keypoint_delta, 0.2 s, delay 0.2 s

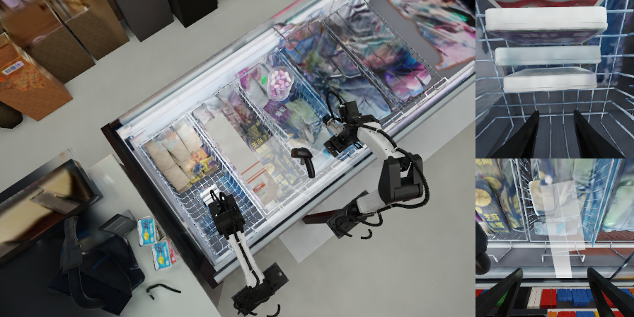R 407 1168 330, 1 100 1, 80 -1 60, 93. L -34 1482 41, -7 99 14, 81 -3 58, 49. Camera 1620, 0 97 23, 100 0 0

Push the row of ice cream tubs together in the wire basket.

R500500500496500497504500503 L494526507487498514482495506
